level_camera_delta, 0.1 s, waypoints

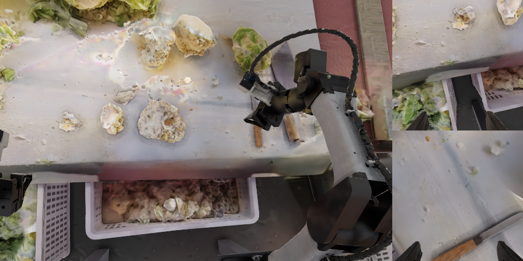R 262 677 236, -37 92 14, 48 6 88, 75. L -276 578 37, 6 92 39, 99 -1 -12, 57. Camera 771, 14 96 24, 99 -15 0

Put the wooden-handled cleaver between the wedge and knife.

R542502495493520494499 L500501499501501501501
